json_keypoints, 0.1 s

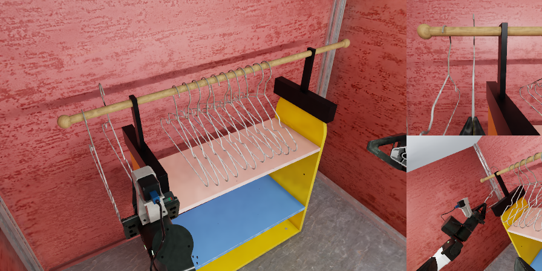R 212 -103 629, 56 81 18, 77 -43 -46, 70. L 436 278 555, 95 1 31, 1 -100 1, 2. Camera -2 351 952, 73 -37 -57, -47 -88 -3
{"right": {"points": [144.8, -199.7, 607.9, 177.2, -83.2, 650.2, 246.7, -122.0, 608.4]}, "left": {"points": [321.9, 276.2, 517.2, 436.0, 266.8, 555.0, 435.7, 288.9, 554.8]}}

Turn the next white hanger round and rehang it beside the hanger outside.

{"right": {"points": [144.8, -199.7, 607.9, 177.2, -83.1, 650.2, 246.8, -122.0, 608.3]}, "left": {"points": [316.5, 277.7, 509.2, 429.8, 269.5, 549.4, 429.5, 289.5, 549.1]}}
